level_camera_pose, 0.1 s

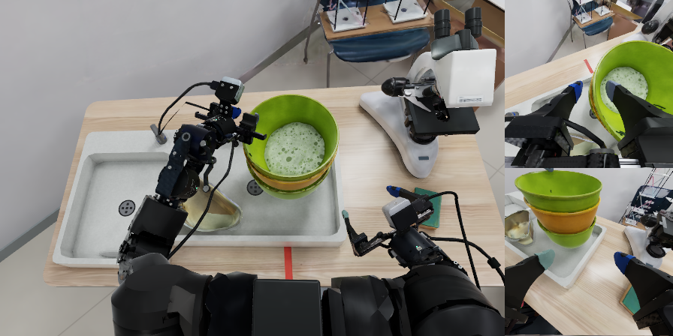R 178 669 231, -42 35 84, 88 -8 47, 101. L -69 618 430, 41 60 69, 88 -8 -46, 39. Camera 864, -8 90 43, 100 9 0
R544667308458535584588492547101 L483655357541560569588492454039

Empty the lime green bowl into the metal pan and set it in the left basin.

L483657357542560568588492453039
